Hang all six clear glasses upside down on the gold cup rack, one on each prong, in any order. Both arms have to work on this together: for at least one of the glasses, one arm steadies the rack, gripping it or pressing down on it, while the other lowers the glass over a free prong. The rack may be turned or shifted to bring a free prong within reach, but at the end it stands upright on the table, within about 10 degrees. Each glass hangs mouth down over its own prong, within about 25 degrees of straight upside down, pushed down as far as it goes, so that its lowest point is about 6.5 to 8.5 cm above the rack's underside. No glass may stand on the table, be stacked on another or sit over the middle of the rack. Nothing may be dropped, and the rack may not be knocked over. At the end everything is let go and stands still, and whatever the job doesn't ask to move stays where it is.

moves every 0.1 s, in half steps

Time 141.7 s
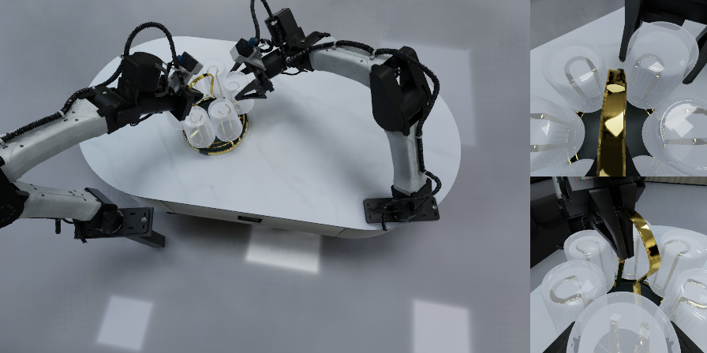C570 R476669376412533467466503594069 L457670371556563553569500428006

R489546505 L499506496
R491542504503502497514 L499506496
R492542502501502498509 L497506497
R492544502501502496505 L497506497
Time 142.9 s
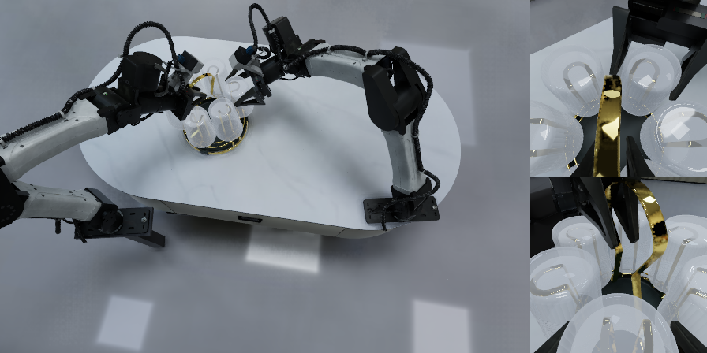C570 R475675376412534468467502594078 L458669371558561554568499427020

R514464507 L491502498497498505526
R520448507 L482516496492496510500
R525430510 L478520495489494513500
R530410511 L479520497489494513500
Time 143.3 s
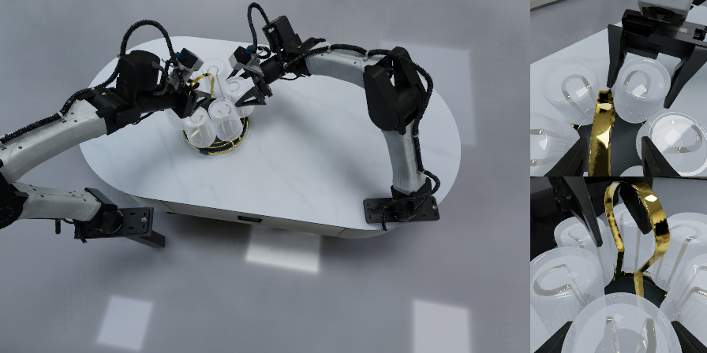C570 R475674376412535467466504594078 L460666371562557554567499425045

R535396514 L468512490489492513500
R541390514 L460504482490492515500
R543384507503498505500 L444490467490492515500
R542382503504498507500 L430486454486492516500
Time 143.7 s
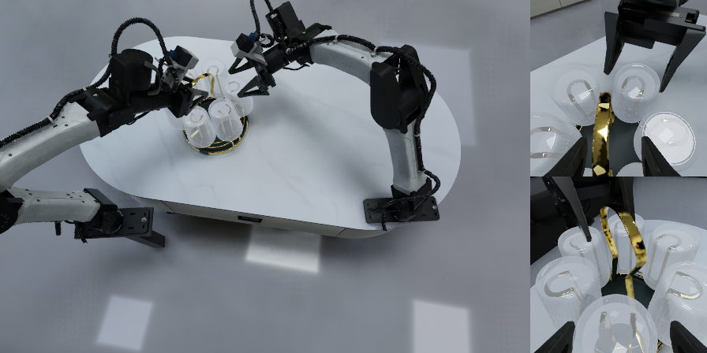C570 R478668379413537468468504595078 L458660369563554556566499425045

R541386499502498508500 L423488450484492519500
R538396494502496508500 L425498452481492522500
R533408491500496508500 L428514461479492524500
R530418490500496508500 L433528466478492525500
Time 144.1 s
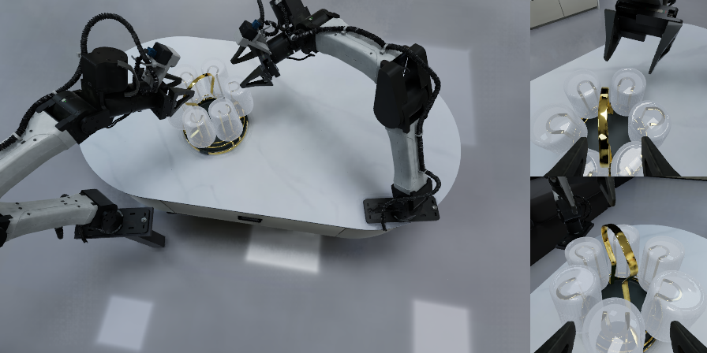C570 R480661380412537469468504595078 L452650363565551557566499425045

R530424488500496508500 L438536471476492525500
R528424490502496508500 L445536473478492525500
R527422491503496510500 L448532476479492522500
R525422491503496510500 L451534480481492522500
